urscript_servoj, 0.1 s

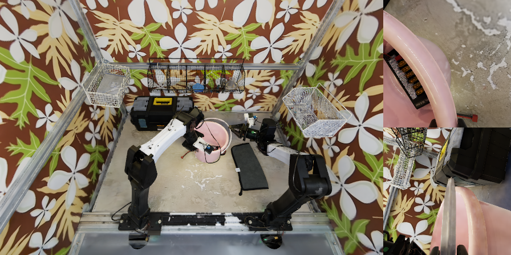R joints 0 97 52 29 -60 57, 418 -150 214, 47 87 -14, 23 -27 -94, 12. L joints -36 112 107 -75 16 93, 309 32 177, -2 -32 -95, -76 62 -19, 16. Camera -116 65 882, 63 0 -78, 0 -100 0
servoj([0.0022, 1.6862, 0.9068, 0.5141, -1.0505, 0.9954]) # right
rq_move(223) # right
servoj([-0.6320, 1.9469, 1.8708, -1.3041, 0.2803, 1.6148]) # left
rq_move(210) # left

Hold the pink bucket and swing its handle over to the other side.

servoj([0.0559, 1.5552, 1.0143, 0.0940, -0.9135, 0.6722]) # right
rq_move(234) # right
servoj([-0.6344, 1.9464, 1.8717, -1.3139, 0.2795, 1.6274]) # left
rq_move(255) # left
